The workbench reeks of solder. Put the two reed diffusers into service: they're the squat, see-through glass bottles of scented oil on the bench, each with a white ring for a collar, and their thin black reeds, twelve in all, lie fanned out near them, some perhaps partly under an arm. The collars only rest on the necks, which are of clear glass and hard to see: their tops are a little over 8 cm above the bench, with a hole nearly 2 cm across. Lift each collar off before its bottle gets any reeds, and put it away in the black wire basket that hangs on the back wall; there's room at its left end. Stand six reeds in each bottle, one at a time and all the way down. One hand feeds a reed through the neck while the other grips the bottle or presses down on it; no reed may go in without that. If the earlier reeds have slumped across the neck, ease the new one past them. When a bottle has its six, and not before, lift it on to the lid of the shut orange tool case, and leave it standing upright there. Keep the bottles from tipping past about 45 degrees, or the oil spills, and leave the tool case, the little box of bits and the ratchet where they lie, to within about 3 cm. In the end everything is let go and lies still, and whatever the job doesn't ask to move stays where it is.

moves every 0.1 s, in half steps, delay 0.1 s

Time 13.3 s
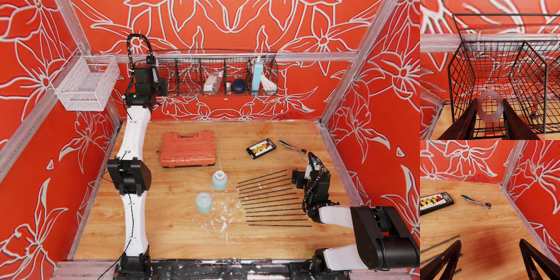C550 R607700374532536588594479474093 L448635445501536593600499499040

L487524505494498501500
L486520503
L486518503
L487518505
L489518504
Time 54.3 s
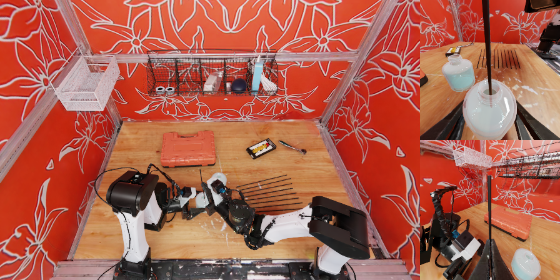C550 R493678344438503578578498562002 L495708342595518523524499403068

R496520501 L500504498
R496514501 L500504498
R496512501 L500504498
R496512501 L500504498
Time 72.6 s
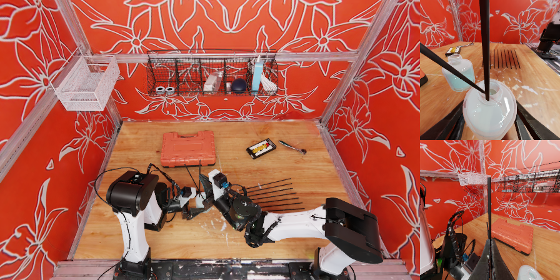C550 R491661344438491578578505562002 L495708342595518523524499403068

R496602501493500475499 L500504498
R500580500495500483499 L500504498
R502586500494500481499 L500504498
R502590502494502479499 L500504498
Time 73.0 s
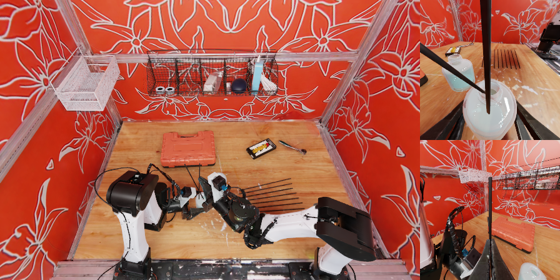C550 R491665344437492578578504563002 L495708342595518523524499403068

R502590502493502477499 L500504498
R500596502493502475499 L500504498
R503600504493502473499 L500504498
R503606504492502471499 L500504498
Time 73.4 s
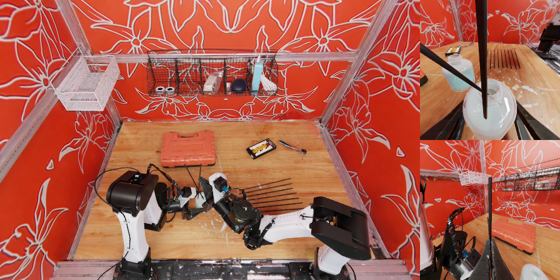C550 R491665344438489578577506563002 L495708342595518523524499403068

R500500500500500500499 L500504498
L500504498
L500504498
R500504500 L500504498
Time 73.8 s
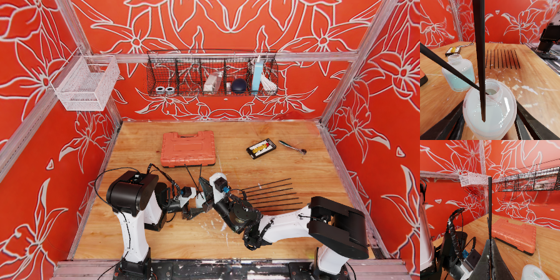C550 R491665344438488577577507563002 L495708342595518523524499403068

R498504500 L500504498
R498476500 L500504498
R498448500 L500504498
R500450500 L500504498
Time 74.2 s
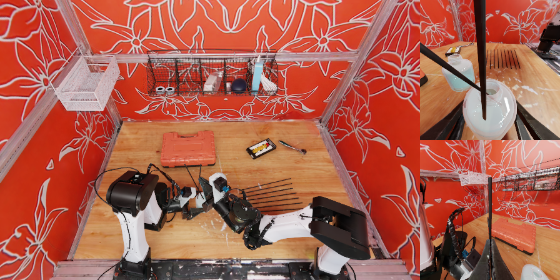C550 R491664344438489578577506563002 L495708342595518523524499403068

R500466500 L500504498
L500504498
R496516503 L500504498
R498512502498500490499 L500504498
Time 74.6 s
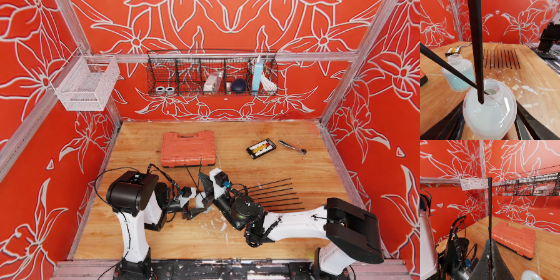C550 R491658344438488577577506563002 L495708342595518523524499403068

R503508504495500485499 L500504498
R505504505494500479499 L500504498
R507494507493500477499 L500504498
R503492504497498484499 L500504498
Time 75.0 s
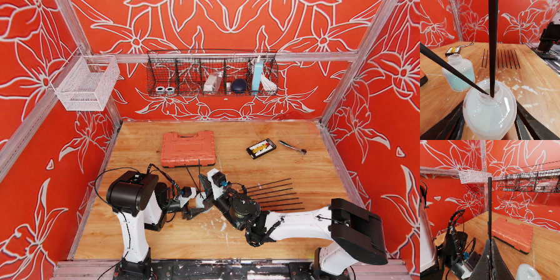C550 R491659343437496578578502563002 L495708342595518523524499403068

R501502504498498488499 L500504498
R501510504498500492499 L500504498
R499506504 L500504498
R499498504 L500504498
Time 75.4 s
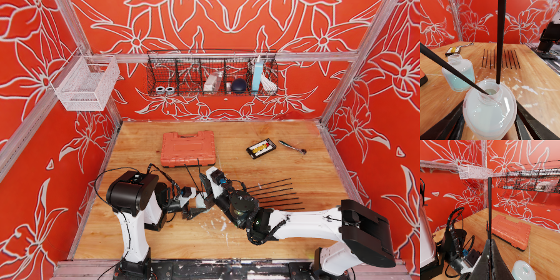C550 R492660343437501578578499563002 L495708342595518523524499403068

R499494504 L500504498
R499492504 L500504498
R498494502 L500504498
R498494500 L500504498
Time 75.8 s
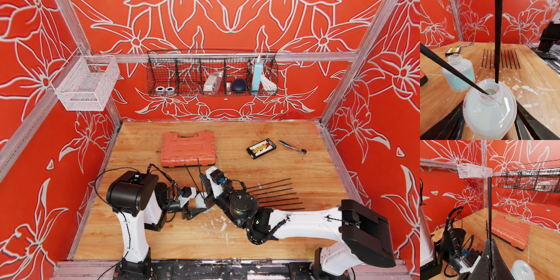C550 R492660344437501578578498563002 L495708342595518523524499403068

L500504498
L500504498
R499502504 L500504498
R499506506 L500504498
R501512506 L500504498
R499520504 L500504498
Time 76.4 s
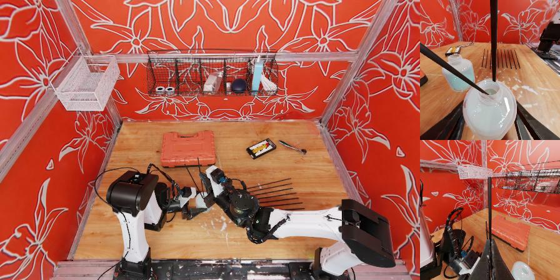C550 R492659344437500578578499563002 L495708342595518523524499403068

R498530502 L500504498
R498538500 L500504498
R500544500 L500504498
R502542498 L500504498
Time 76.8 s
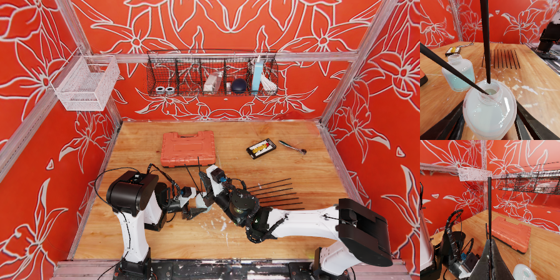C550 R491659345437498578578500563002 L495708342595518523524499403068

R502538500499500494499 L500504498
R502532498499500494499 L500504498
R502530498499500494499 L500504498
R504532499497500495499 L500504498
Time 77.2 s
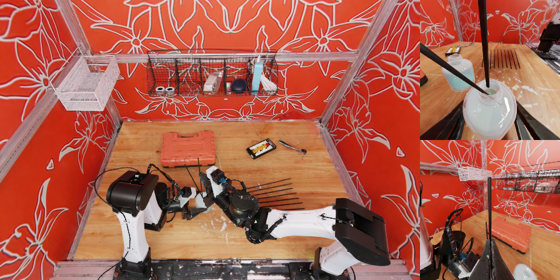C550 R491660345437497578578500563002 L495708342595518523524499403068

R504532499497500495499 L500504498
R502530500497500495499 L500504498
R500518500 L500504498
R500506500 L500504498
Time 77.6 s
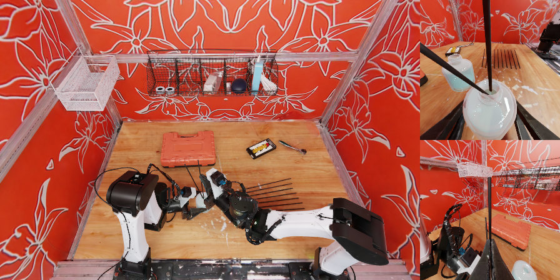C550 R492664345437500578578498563002 L495708342595518523524499403068

L500504498
L500504498
R506498501 L500504498
R511498504 L500504498
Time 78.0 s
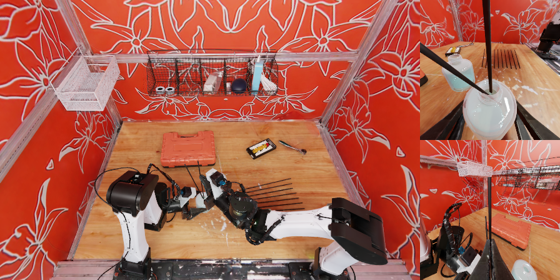C550 R492664345437500578578498563002 L495708342595518523524499403068

R511498504 L500504498
R507492507502500502499 L500504498
R501488506505500503499 L500504498
R501486506 L500504498
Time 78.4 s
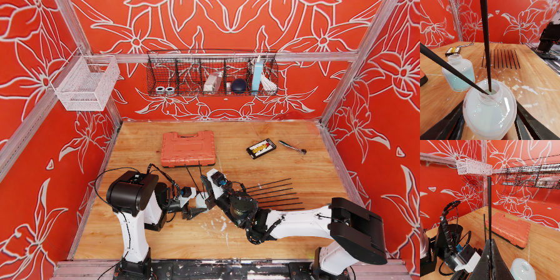C550 R493665346437501578578498563002 L495708342595518523524499403068

R501490504 L500504498
R498500502 L500504498
R498508500 L500504498
R498516500 L500504498
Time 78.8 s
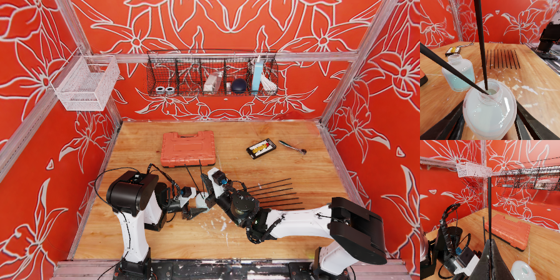C550 R493664346437499578578498563002 L495708342595518523524499403068

R500520500 L500504498
R500518500 L500504498
R500516500 L500504498
R500512500 L500504498
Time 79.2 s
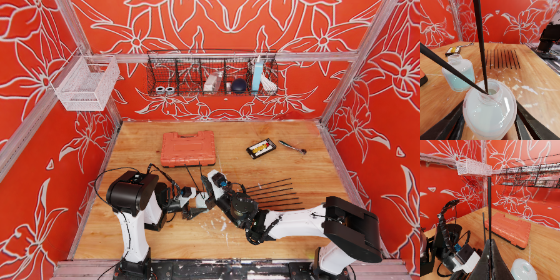C550 R493668346437499578578498563002 L495708342595518523524499403068

R500514500 L500504498
R498514498 L500504498
R498516498 L500504498
R498516498 L500504498
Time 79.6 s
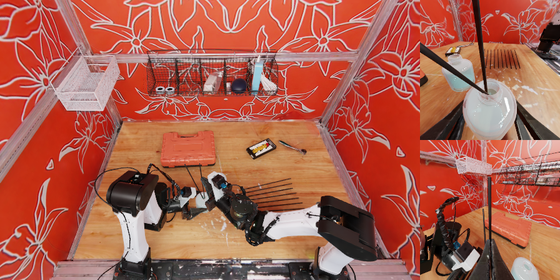C550 R493671346437499577577498563002 L495708342595518523524499403068

R500516498 L500504498
R500514498 L500504498
R500510498 L500504498
R498510498 L500504498
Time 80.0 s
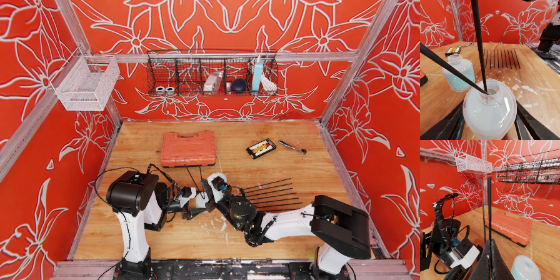C550 R493673346437499577577498563002 L495708342595518523524499403068

R497512496 L500504498
R497516496 L500504498
R500520498 L500504498
R500518498 L500504498
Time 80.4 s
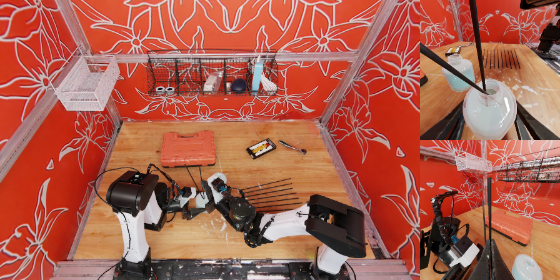C550 R492675346437499577577498563002 L495708342595518523524499403068

R500516498 L500504498
R500510498 L500504498
R500510498 L500504498
R500512498 L500504498
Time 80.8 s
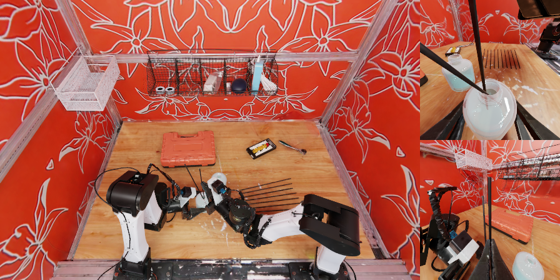C550 R493678346437499577577498563002 L495708342595518523524499403068

R500514498 L500504498
R500512498 L500504498
R500504498 L500504498
L500504498
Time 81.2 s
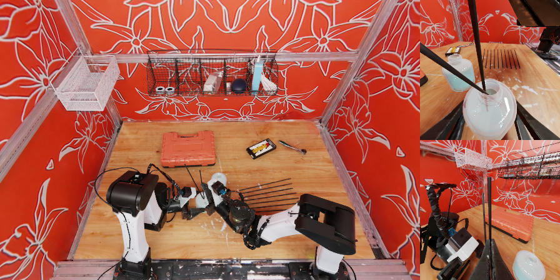C550 R493680346437499577577498563002 L495708342595518523524499403068

L500504498
L500504498
L500504498
L500504498
L500504498
R500502498500500498515 L500504498
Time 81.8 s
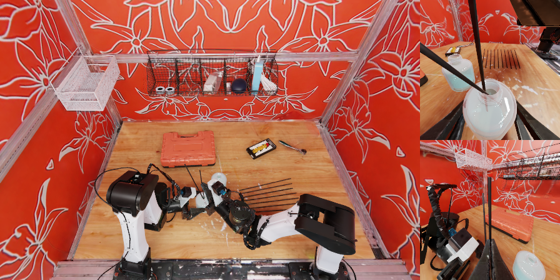C550 R493680346437498577577498563002 L495708342595518523524499403068

R500502498500500500515 L500504498
R500502500500500500511 L500504498
L500504498
L500504498
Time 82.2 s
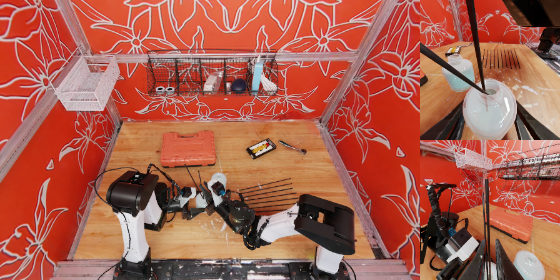C550 R493680346437498578578497563016 L495708342595518523524499403068

L500504498
R520498478500498498500 L500504498
R542498457497496496500 L500504498
R544492457 L500504498
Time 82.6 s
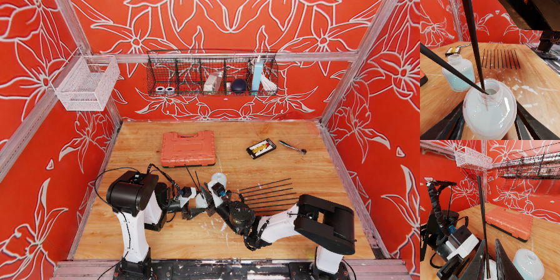C550 R494682344437501577577496563016 L495708342595518523524499403068

R550480476496492489500 L500504498
R556490497493486477500 L500504498
R563516510488480462500 L500504498
R559536519484476452500 L500504498
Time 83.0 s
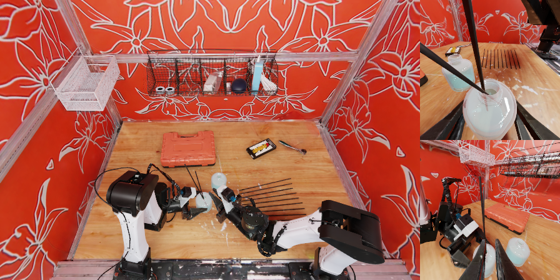C550 R503680340434505575575493566016 L495708342595518523524499403068

R546556517479470447500 L500504498
R541568510476464442500 L500504498
R540564508477462443500 L500504498
R538548507477462447500 L500504498
